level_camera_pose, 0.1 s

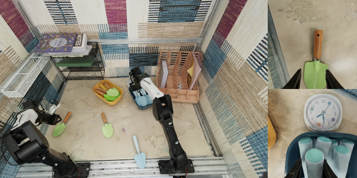R -2 798 668, -20 89 41, 90 -1 44, 35. L -533 796 397, 10 91 39, 96 2 -28, 45. Camera 882, -1 77 64, 100 1 0
R500699417480589541590499544035 L367699349510591539596502472045

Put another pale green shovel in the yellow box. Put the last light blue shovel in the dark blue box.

R501690402481589542590499543035 L369699349514590541595499470046
